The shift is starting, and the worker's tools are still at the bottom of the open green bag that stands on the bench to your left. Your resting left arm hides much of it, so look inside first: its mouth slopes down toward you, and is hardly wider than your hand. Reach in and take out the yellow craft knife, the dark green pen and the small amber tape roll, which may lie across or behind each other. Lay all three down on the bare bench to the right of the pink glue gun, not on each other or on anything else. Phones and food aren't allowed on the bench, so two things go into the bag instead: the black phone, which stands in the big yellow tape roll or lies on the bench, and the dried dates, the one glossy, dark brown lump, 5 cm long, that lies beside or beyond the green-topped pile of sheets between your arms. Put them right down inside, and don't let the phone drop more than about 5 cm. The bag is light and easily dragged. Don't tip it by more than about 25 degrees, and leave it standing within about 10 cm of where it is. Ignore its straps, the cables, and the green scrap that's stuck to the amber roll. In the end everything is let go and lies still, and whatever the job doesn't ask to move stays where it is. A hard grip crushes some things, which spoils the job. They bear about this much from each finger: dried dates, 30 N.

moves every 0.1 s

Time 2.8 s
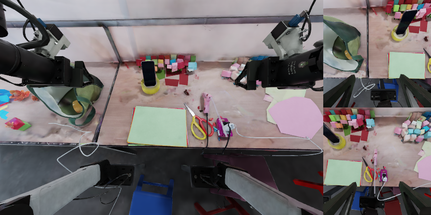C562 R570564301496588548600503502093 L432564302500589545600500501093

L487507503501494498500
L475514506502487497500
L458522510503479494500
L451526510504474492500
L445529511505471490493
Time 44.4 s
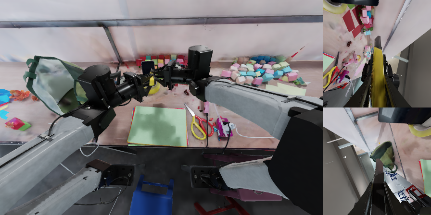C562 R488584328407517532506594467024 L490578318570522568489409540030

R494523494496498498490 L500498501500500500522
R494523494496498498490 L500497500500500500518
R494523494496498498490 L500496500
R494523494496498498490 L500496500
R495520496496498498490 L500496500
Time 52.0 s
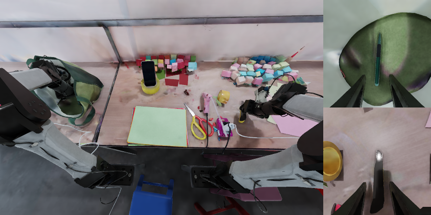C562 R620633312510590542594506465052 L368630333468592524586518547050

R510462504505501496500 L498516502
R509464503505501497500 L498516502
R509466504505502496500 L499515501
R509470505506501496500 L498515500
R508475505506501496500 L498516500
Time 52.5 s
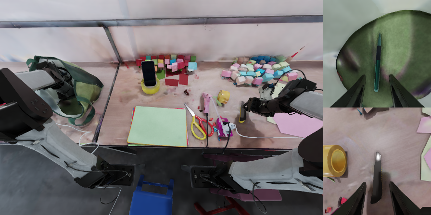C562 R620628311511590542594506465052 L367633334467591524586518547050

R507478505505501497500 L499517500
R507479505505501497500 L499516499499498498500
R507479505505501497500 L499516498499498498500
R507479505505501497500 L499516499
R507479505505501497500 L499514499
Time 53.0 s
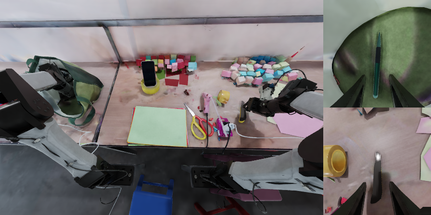C562 R620627311511590543594505465052 L366636335467591524586518547050

R507479505505501497500 L500512497
R506481504504501498500 L500511497
R503488503503501499500 L500510497
R501496501 L500510497
L500510497
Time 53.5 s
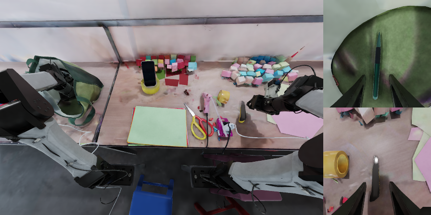C562 R622623312514588545593504464052 L366637335467591524586518547050

L500510497
L500510497
L500510497
L500510497
L500509497
L501507497
L502507497
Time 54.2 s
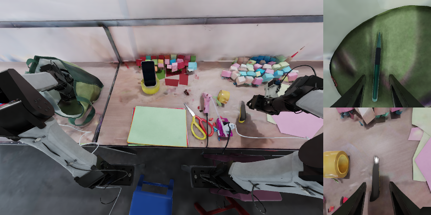C562 R622622312513588546593504465052 L366637335467591524586518548050

L502507497
L502506497
L502506497
L502506497
L502506497
L502506497
L502506497
L502506497
L502506497
L502506497
L502506498
L502506498
L502506498498500499460
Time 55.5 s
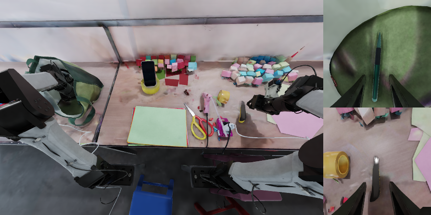C562 R622622312513588546593505464052 L366638335468591524586517548039

L502506497498500499460
L501504497498500500472
L500502497498500500489
L500503497498500500490
L500502497498500500490
L500502497498500500490
L500502497
L500502497
R486494504501499505500 L499489499500500502490
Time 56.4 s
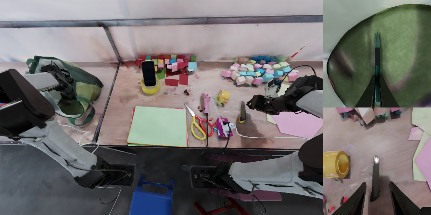C562 R622622312513588546593505464052 L366638335468592525586517548010

R472489507502497510500 L498475501502500503491
R452480513504495517500 L500469497502500503490
R439472521507494521500 L502462494503500503490
R430464528510493525508 L502452493506500503490
R428459530511494527508 L501444494509500504490
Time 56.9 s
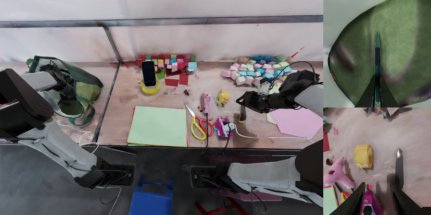C562 R602617314489587548591529469057 L368636332470593522586517548010

R426458529511494529510 L501436494511501505490
R424459528509494530506 L500434491512501505490
R422460526507493531508 L502435486512501504490
R420460524506493532506 L505437483512502503491
R419460521504493533509 L510438479512503502491
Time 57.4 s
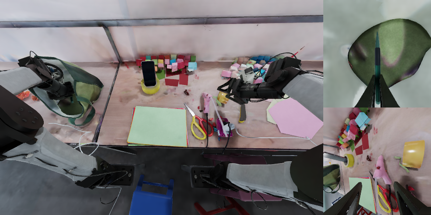C562 R572606323455573552576562479072 L369620327467590529585515550010

R418460518502493534506 L515438477513504502491
R418461517499493534507 L522438472513504501490
R418462515496493535500 L527438468514505501490
R417464512492492535500 L534440466516505500490
R417468509488491535500 L540442465518506500491
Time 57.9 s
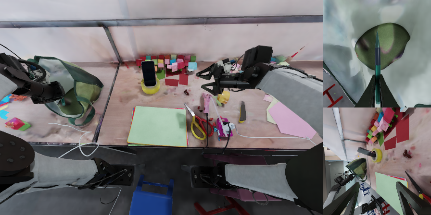C562 R541594331426547548548587489080 L379602313469586540587508549010

R419474505483490533500 L548448473521505497491
R421482503478489532500 L554452482523505494491
R427488502475489529500 L559460498525503489491
R431491500473489526500 L563466509527501484491
R440495498472489521500 L567472523527500478491
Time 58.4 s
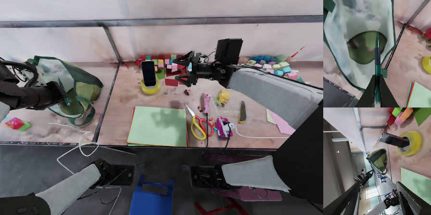C562 R511583334407521531516597484080 L398590309479576562587486547010

R447498498472490518500 L569474530527499474491
R459500500477492513500 L571476531525499469491
R467499500480493509500 L573477528522500465491
R479501501486495505500 L575477523518501462491
R486500503492497503500 L578476519516502460491
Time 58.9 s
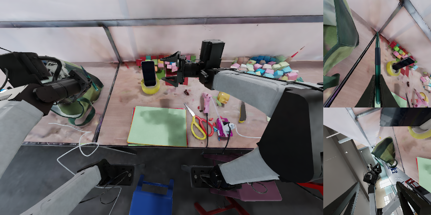C562 R498582333403512521504593463080 L425586324505560580575445537010

R490500503496498502500 L581476512512504458491
R491501503498498501500 L581475506509505456491
R491503503498497500500 L581475498505507456491
R491504502499497500500 L581475492502509456491
R491503502 L578477485498510457491
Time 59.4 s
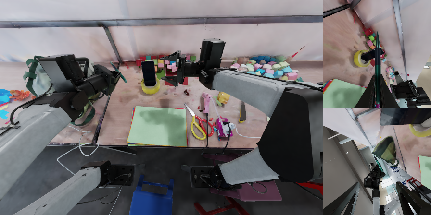C562 R498581333403511521503592461080 L457582329539542582540412526010

R491503503 L574479481495512458491
R491503503 L567481477492512462491
R491503503 L562483475490512465491
R491503503 L553485475490512470491
R491503503 L546487475490511473491
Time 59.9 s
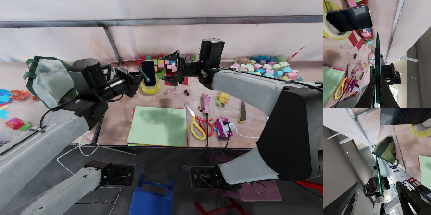C562 R498582333403511520503592461080 L480579324563528572506405531010

R493503502 L535489478491509479491
R496502501 L527490480493508484491
L516489485497506489491
L509489488500504493491
L505491490501503496491
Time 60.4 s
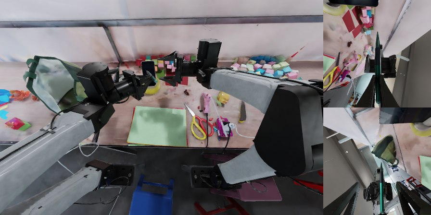C562 R496582334402511518503592461080 L489579320572522566491409541010

L504490491502503497491
L504489491503503498491
L504489491503503498491
L504489491504503499491
L504489491504503499491
L504489491504503499491
L504489491504503499491
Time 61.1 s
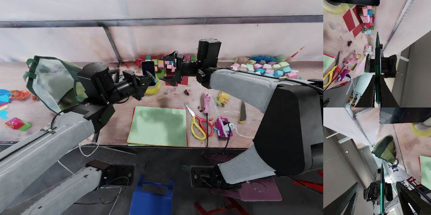C562 R496582334402511518503592461080 L490579320572522565490410542010

L504489491504503499491
L503490492504503499491
L501490494503502499491
L501493496503502499491
L500494497
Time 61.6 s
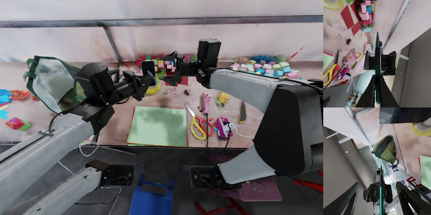C562 R496582334402511518503592461080 L490577318574521564490409541010

L500495498
L499495498
L499495499
L499495499
L499495499
L499495499
L499495499
L499496499
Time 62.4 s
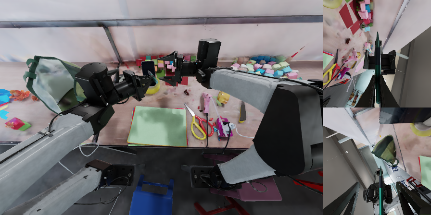C562 R496582334402511518503592461080 L491577318575520563490409540010

L499497499
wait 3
R496499497500499500500
R492499494500497500500 L500500500
R487499490500495500500
R487498489500495501500
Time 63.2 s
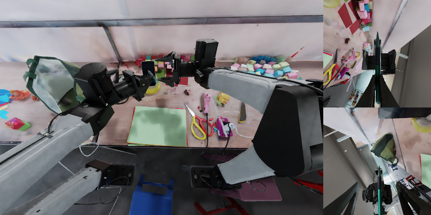C562 R494582332402512516505592461080 L491576318575519563490409539010

R490499491500496501500
R492499493500497501500
R494500493500497501500
R493500493500497501500
R494501493499497500500
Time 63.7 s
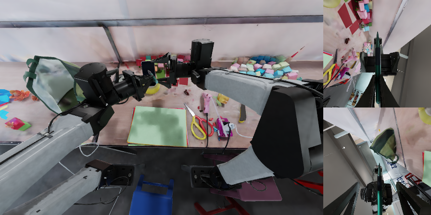C562 R489582329401511510506592462080 L491576318575519564490409539010

R494501493499497500500
R494500494
R495499495500498501500
R497499497500499501460
R500500498500499500460
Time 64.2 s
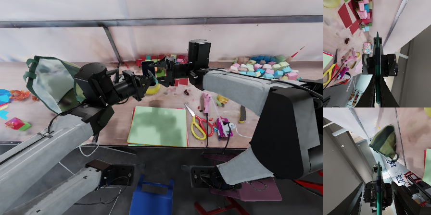C562 R487582327401510507507592462050 L491576318575519564490408539010

R500501499499500500460
R500501499499500500460
R500500499500500500471
R500500499500500500491
R500500499500500500491
R500500499500500500491
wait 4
L500500500499500500527
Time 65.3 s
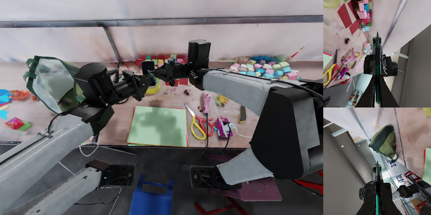C562 R487582327401511507507592462010 L491576318575519564490408539014

L500500501499500500527
L500500501500500500518
hold
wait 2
R509500500 L498500498
R518500499501501499491 L496499496
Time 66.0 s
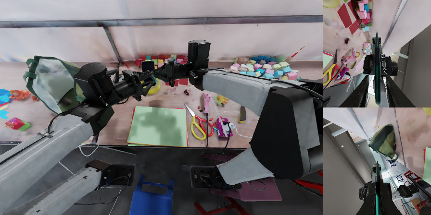C562 R487583327401511506508591460010 L491576318575519564490408539036

R535504499504504495491 L492498493
R551504500508507492491 L490498490
R563502501516509488491 L489499490499501501500
R568502501522509485491 L489501491499501502500
R572505503526509480491 L498506496500502507500
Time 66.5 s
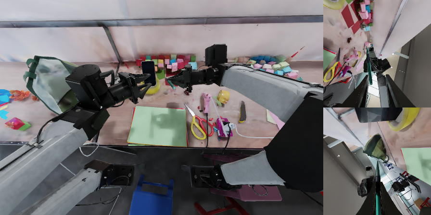C562 R509590323405527515517586453010 L488576314575521563492409540036

R574505507528508476491 L505511499500503511500
R576505508528506473491 L517517507501505518500
R577507508526505470491 L526518515503506524500
R578510506522504468491 L535519524505506530508
R579512504519503467491 L538522528507506535508
